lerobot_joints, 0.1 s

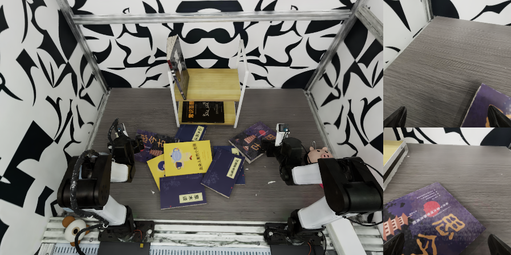R joints 4 90 19 44 4 0, 372 -293 65, 89 -1 -46, -1 -100 2, 91. L joints 3 90 19 47 -14 -6, 371 367 70, 86 29 -42, 31 -95 -2, 91. Camera -122 45 873, 57 3 -82, 2 -100 -2
{"right_j1.pos": 3.6, "right_j2.pos": 90.4, "right_j3.pos": 19.0, "right_j4.pos": 44.0, "right_j5.pos": 4.1, "right_j6.pos": 0.3, "right_grip.pos": 100, "left_j1.pos": 2.7, "left_j2.pos": 90.3, "left_j3.pos": 18.9, "left_j4.pos": 46.5, "left_j5.pos": -13.9, "left_j6.pos": -5.9, "left_grip.pos": 100}

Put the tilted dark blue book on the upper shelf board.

{"right_j1.pos": 3.9, "right_j2.pos": 90.5, "right_j3.pos": 20.5, "right_j4.pos": 41.6, "right_j5.pos": 3.2, "right_j6.pos": -0.5, "right_grip.pos": 100, "left_j1.pos": 1.7, "left_j2.pos": 89.8, "left_j3.pos": 19.8, "left_j4.pos": 44.6, "left_j5.pos": -13.4, "left_j6.pos": -4.9, "left_grip.pos": 100}
